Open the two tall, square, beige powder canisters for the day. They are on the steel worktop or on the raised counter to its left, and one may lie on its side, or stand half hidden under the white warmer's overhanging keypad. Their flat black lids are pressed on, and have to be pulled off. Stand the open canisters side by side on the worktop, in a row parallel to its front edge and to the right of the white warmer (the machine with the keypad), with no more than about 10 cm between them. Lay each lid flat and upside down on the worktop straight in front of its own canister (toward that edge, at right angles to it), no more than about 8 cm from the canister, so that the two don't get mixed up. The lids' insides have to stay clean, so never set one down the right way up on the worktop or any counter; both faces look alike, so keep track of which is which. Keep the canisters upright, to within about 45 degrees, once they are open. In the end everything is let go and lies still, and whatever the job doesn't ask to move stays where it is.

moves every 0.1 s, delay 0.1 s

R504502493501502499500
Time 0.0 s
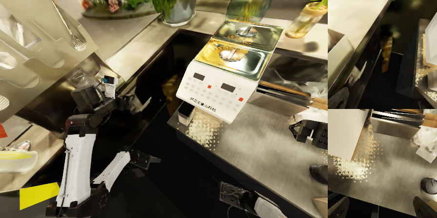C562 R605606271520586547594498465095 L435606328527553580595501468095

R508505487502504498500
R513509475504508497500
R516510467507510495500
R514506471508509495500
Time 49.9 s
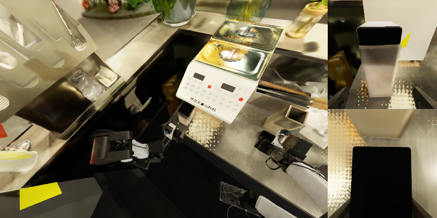C562 R619682271531587539579499439076 L499655300561510579579501439094

R498503497 L498501499
R498503497
R498503497
R498503497
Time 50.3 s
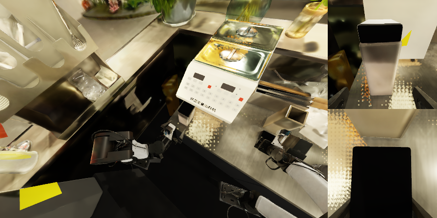C562 R619682271531587539579499439076 L498656299561511579579502439094

R498503497
R498503497
R498503497
R498503497
R498503497
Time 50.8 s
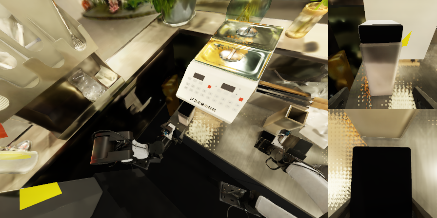C562 R619682271531587539579499439076 L498655299561510579579501439094

R498503497
R498503497499500501520 L505500507
R498503497499500501520 L510500514500499499500
R498503497499500501518 L518500522
R503494505503500498500 L524498527499500497500
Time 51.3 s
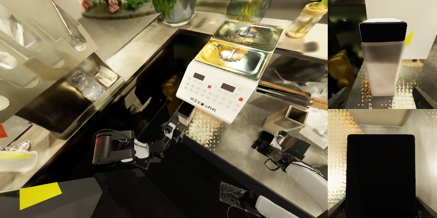C562 R617684269528589536579500438093 L499657302559511580580502441094

R501490503502499498500 L525497525499501497500
R500485501502499498500 L524498521499502498500
R499479499502499498500 L522501518499503499500
R499474500503499497500 L521504519498503500500
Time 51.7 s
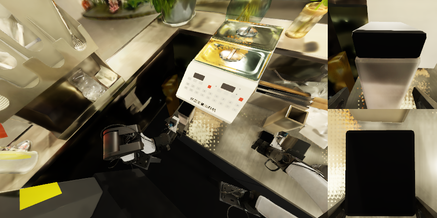C562 R616684268527590534579500438094 L505656310557509582582499443094

R500469502505499496500 L517504515498503501500
R501469503505499496500 L514503511499503501500
R502470505505499496500 L511503506499503501500
R504474507505499496500 L509504504499503501500
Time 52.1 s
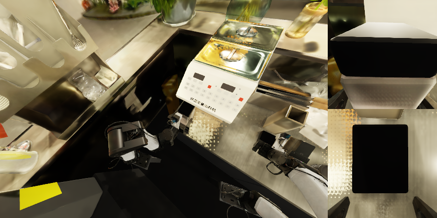C562 R614679265527590533579500438094 L509656315557510582582498443094

R505475509505499496500 L507502504
R506475510506499496500 L505501503
R506473510506499495500 L505500503
R507472511507499495500 L505500502
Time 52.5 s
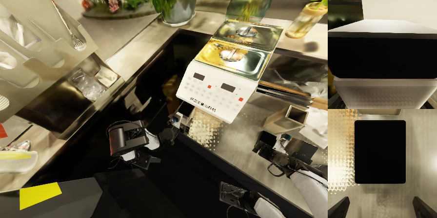C562 R613677263526591532579499438094 L509657315558510581582498442094

R507472511507499495500 L505500502
R507473511507499495500 L504501502
R507476512507499495500 L502501501
R508479513507499495500 L501502500
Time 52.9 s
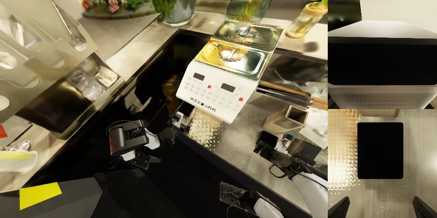C562 R612674262526591532579499438094 L510657316559510580581498441094

R509480514507499495500
R509480515507499494500
R510480515507499494500
R510480515507499494500
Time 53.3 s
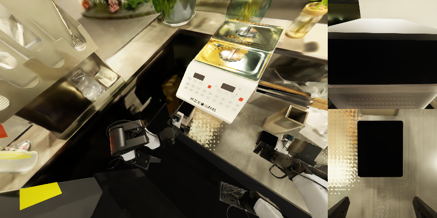C562 R612674262526591531578499438094 L510657315559511580581498441094

R509482513507499495500
R506488510505499496500
R503494506503499498500
R501498503
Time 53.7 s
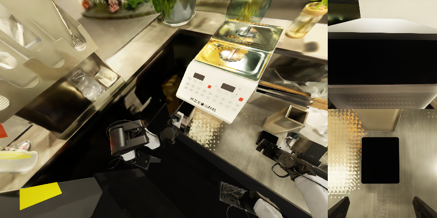C562 R614670264529588536578499438094 L511657315559511580581498441094

R501499502
hold
hold
hold
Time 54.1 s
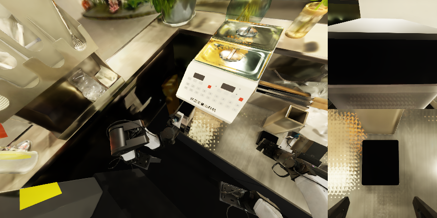C562 R614669265530588537579499438094 L511657315559511580581498441094

hold
hold
L500499500500500500460
L500499500500500500460
L500499500500500500460
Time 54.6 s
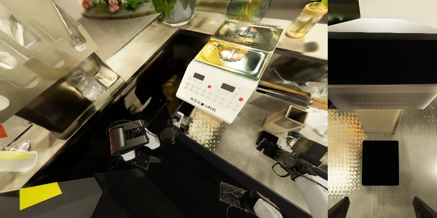C562 R615669265530588537579499438094 L510657316559511580581498441074

L500499500500500500460
L500499500500500500460
L500499500500500500460
R495500502502498501500 L500492500501500499490
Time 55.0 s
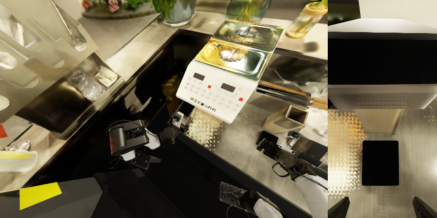C562 R615669265530588537579499438094 L511657315559511580581498441074

R490500505504495501500 L500486500502500498490
R480498510507490502500 L500477499503500498490
R470497514510486503500 L500467498505500498490
R460498516513481504500 L499466493502502499490
R455498517515479505500 L498466490500504499490
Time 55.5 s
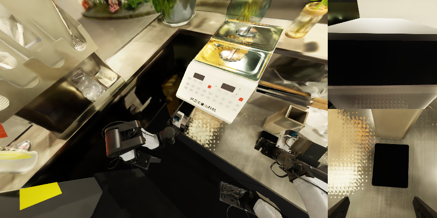C562 R609667269524585548585505448094 L510657315559516580580502440074

R453497518516478506500 L497466485498505499490
R452495519516477506500 L498466482496507497490
R452493518517476506500 L498465481495507496490
R452492516517476506500 L499463482495507495490
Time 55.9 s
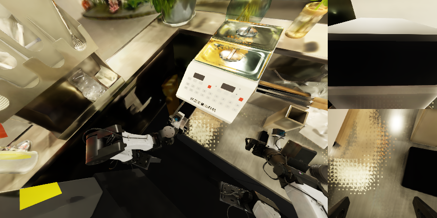C562 R596666275508577563594516469094 L507655310561528574576507435074

R451490514518476506500 L499464482495507495490
R450489514518476505500 L500463483495507495490
R450487511518475505500 L503461484494509496490
R451487509518475505500 L505460484493511497490
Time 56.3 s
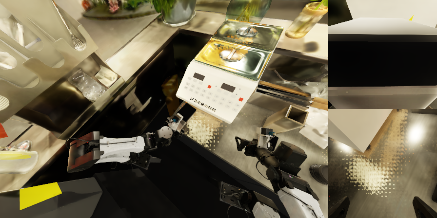C562 R582663279489566575597524494094 L503654304563541566570507429074

R452485506518476505500 L506460483493516496490
R452484504518475505500 L506460482494519495490
R452482501518475505500 L506459484497523491490
R453481499519475505500 L509459484500527488490
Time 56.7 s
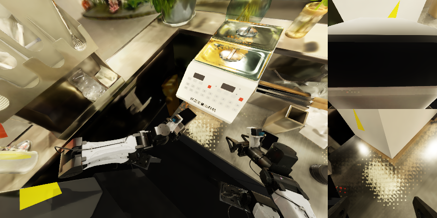C562 R570659281471554579595527517094 L500654298567554552560503420074

R452481495519475505500 L509456482503529485490
R453480493519475505500 L509453479506531482490
R454478490519475505500 L507448477509532478490
R455477488519475505500 L505445474511533476490
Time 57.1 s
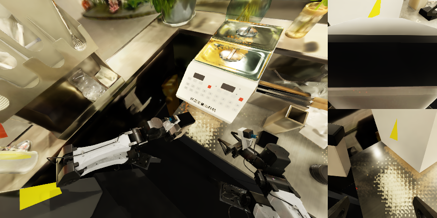C562 R557654281450539577587526543094 L497653294576557532542496409074

R455478485518475504500 L502443472512533476490
R456478483517475504500 L500441470513534475490
R457477482517475504500 L497440467513534475490
R458476482516475504500 L495442464514534475490
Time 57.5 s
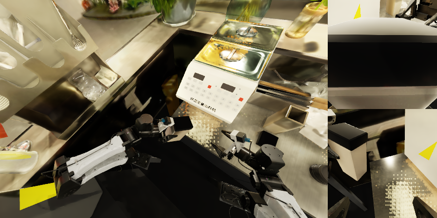C562 R542646278429523566570518569094 L492647288588547511516492402074

R458476481516475504500 L493445462514533476490
R459474481516475504500 L492448462513532476490
R459472482516476505500 L493453466512529478490
R462469484516478505500 L494456469512525480490
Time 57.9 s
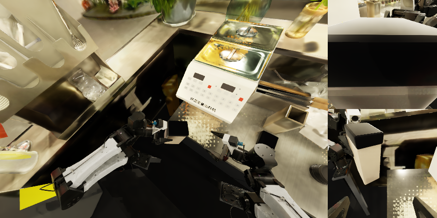C562 R531642274415514551553511584094 L489641282593537495498493400074

R473474489513484504500 L498460475512521482490
R477476490512487503500 L499461479511517483490
R479481491510488503500 L500463483511515484490
R479485491508489503500 L500463486511513484490
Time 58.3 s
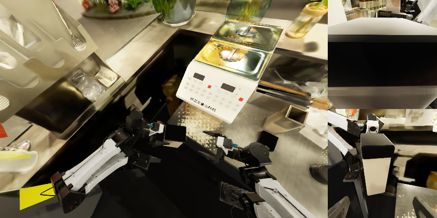C562 R522635271407505537537500593094 L487639278593532485486494401074

R481489493505491502500 L501465488510512485490
R484490495504494502500 L501465489510511486490
R486491496503495502500 L502466490510510487490
R489495498502497501500 L502467490510509487490
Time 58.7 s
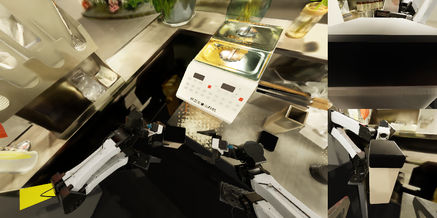C562 R516631269404502528528495596094 L487638277594530482483495402074

R490497499 L502466491510509487490
R493497500501499501500 L503466491510509486490
R493499501 L503467492509509487490
R493501503 L503472494508507489490
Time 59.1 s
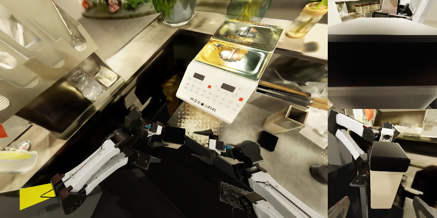C562 R513630269403501524524493597094 L487636276594528481481498402074

R493500502 L502480496506505492490
R496499502 L501489497504503495490
R498498502 L500497499
R499499502
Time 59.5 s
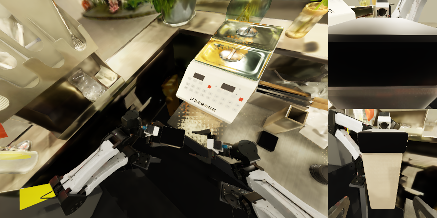C562 R511631269403501524524493597094 L487629274595521477475506403074

L500503502
L500504502
L500504502
L500503502
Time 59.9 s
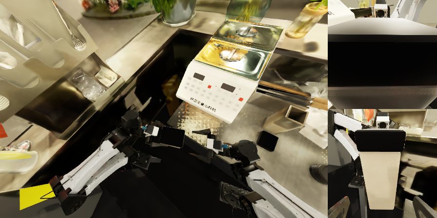C562 R511630269403500524524492597094 L487629274595520476475507404074

L500503502
L500503501
L500503501
L500503501
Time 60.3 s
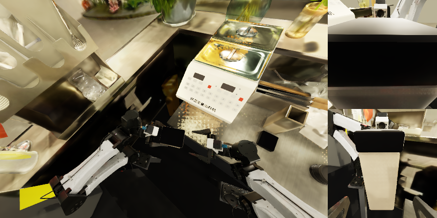C562 R511630270403500525525493597094 L487629274595520477475507403074

L500503501
L500503501
R496499500500501499500 L500503501
R491496500500501498500 L500503500
R483493503501501497500 L500503500
R478489506503502497500 L500502500
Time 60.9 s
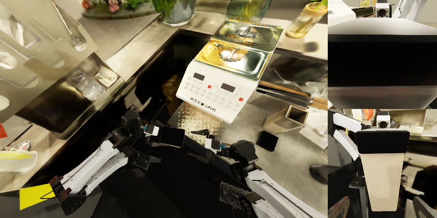C562 R508630269403501524524494597094 L487629275595521478476507403074

R484492506503503497500 L500502499
R486498507501503497500
R487504509500503497500
R488503508
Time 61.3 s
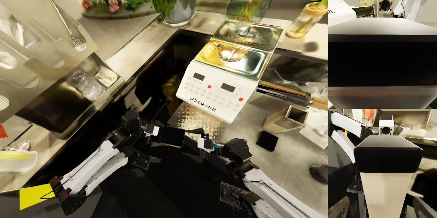C562 R502627270403502524524491597094 L487629275595521478476507403074

R489503507
R491501506
R490499505
R491499506
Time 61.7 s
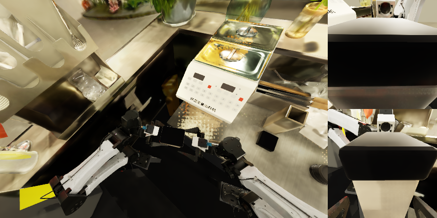C562 R498628271403504525525492597094 L487629275595521478476507403074

R493498505
R494498505
R493497504
R493497504
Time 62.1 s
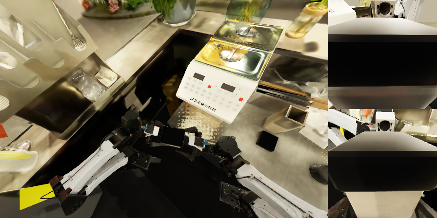C562 R496629272403504526525492596094 L487630275595521478476506403074

R496498503
R498497503
R500496502
R500496502
